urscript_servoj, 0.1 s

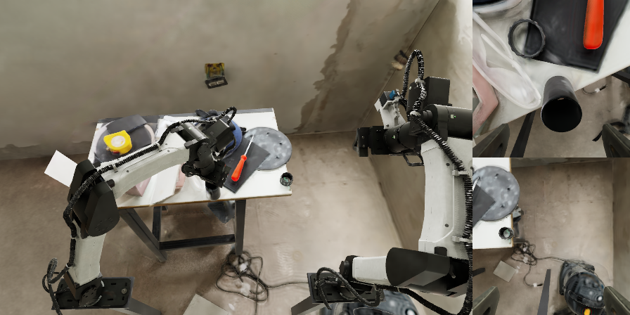R joints -12 78 99 -83 -7 -11, 282 -400 309, 48 1 -88, 1 -100 -1, 94. L joints -48 120 108 -68 -5 -23, 308 35 118, 18 -7 -98, -42 -91 -1, 85. Camera -129 -31 863, 56 -2 -83, -2 -100 1
servoj([-0.2127, 1.3556, 1.7217, -1.4484, -0.1165, -0.1939]) # right
rq_move(0) # right
servoj([-0.8446, 2.0977, 1.8888, -1.1850, -0.0864, -0.4050]) # left
rq_move(25) # left

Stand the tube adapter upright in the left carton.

servoj([-0.8444, 2.0952, 1.8779, -1.1721, -0.0838, -0.4063]) # left
rq_move(29) # left
